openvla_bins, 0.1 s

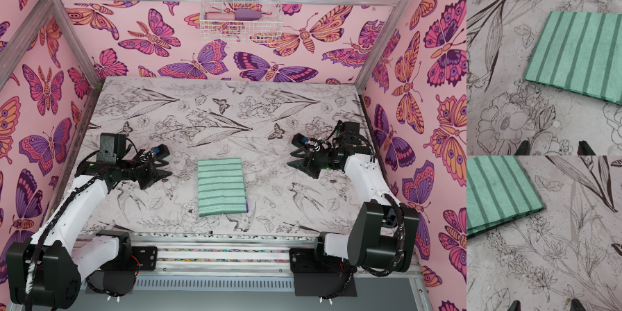R 188 12 908, -71 0 71, 38 -84 38, 31. L -204 40 881, 66 0 75, 40 84 -36, 32. Camera 926, 2 -52 -86

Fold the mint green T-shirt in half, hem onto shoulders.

130 126 129 125 128 130 90 126 126 128 126 128 127 89
